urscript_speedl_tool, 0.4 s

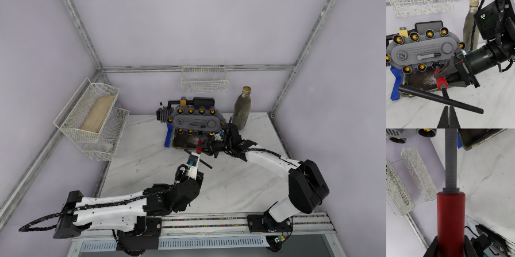R 31 677 435, -87 45 20, 35 85 -41, 24. L 13 590 305, 33 23 92, 94 4 -35, 0. Camera 881, 0 77 64, 100 0 0

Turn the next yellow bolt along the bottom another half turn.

speedl(in_tool([0.002, 0.002, 0.001, 0.00, 0.00, 0.00]), a=5) # right
rq_move(255) # right
speedl(in_tool([0.000, -0.002, 0.001, 0.01, 0.01, 0.01]), a=5) # left
rq_move(255) # left
